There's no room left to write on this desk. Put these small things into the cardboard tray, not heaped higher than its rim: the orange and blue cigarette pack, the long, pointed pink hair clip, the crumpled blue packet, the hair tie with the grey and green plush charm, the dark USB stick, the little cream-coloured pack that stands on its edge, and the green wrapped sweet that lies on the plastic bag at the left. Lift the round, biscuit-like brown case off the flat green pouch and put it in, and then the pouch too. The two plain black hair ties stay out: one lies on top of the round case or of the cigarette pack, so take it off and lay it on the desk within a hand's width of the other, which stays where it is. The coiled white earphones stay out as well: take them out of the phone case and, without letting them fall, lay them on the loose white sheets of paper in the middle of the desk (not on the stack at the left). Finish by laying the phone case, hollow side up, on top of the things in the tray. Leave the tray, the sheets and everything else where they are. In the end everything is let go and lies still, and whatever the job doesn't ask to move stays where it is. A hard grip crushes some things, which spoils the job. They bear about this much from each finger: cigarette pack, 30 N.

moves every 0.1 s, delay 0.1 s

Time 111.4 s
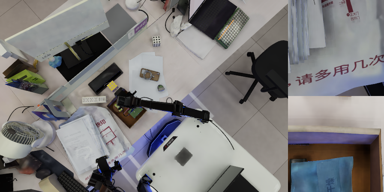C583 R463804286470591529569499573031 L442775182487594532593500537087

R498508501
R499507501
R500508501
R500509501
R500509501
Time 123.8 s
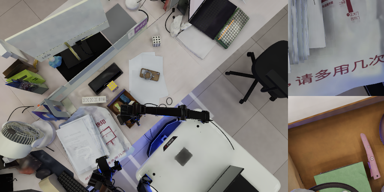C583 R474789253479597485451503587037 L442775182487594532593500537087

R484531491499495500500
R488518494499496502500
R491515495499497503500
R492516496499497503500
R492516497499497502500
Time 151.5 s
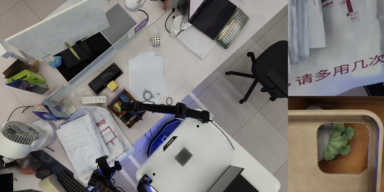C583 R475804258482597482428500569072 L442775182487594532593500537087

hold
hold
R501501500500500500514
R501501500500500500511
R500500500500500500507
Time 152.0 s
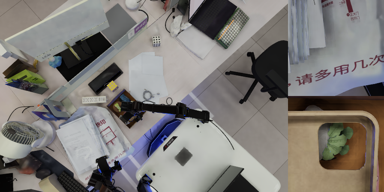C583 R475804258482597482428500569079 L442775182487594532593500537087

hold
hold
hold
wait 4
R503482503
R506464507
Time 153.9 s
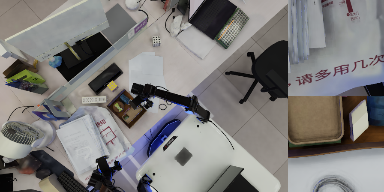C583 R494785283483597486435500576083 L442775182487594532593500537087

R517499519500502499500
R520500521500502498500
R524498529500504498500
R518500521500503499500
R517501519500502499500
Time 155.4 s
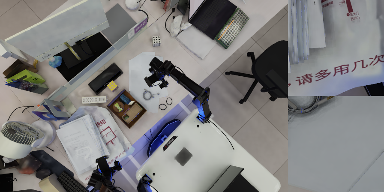C583 R519782316485598491446499584083 L442775182487594532593500537087

R507504508
R506504507
R505504505
R505504505499501499500
R505504505
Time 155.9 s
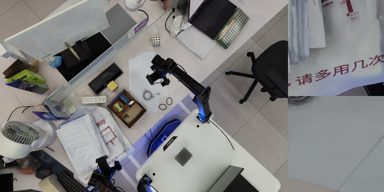C583 R522782319485599492447499585083 L442775182487594532593500537087

R505504505
R503504503
R501505500
R500505499
R500505499
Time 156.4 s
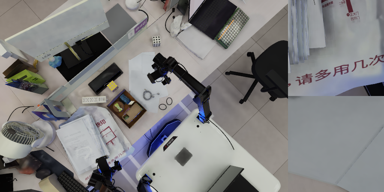C583 R523782321485599492448499585083 L442775182487594532593500537087

R500505499
R500505499
R500503499
R500502499
hold
hold
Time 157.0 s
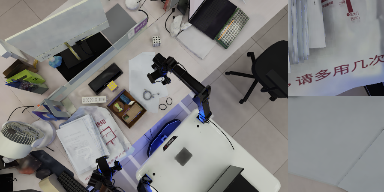C583 R523783321486599491448500585083 L442775182487594532593500537087

hold
hold
hold
hold
hold
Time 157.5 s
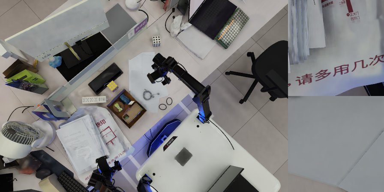C583 R523783321486599491448500585083 L442775182487594532593500537087

hold
hold
hold
hold
hold
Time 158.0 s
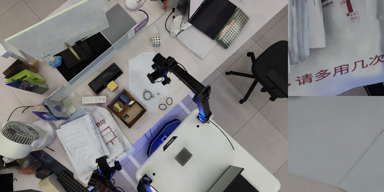C583 R523783321486599491448500585083 L442775182487594532593500537087

done
